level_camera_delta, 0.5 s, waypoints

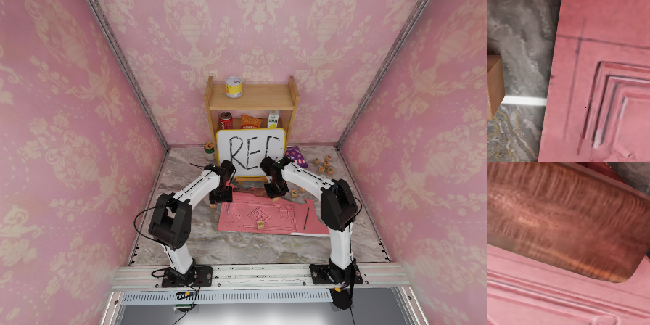R 146 815 421, 0 100 -1, 97 0 25, 28. L -108 801 387, 0 100 0, 100 0 8, 53. Camera 894, -1 79 62, 100 1 0

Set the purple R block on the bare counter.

R700511556502524500484 L672499399498491501501
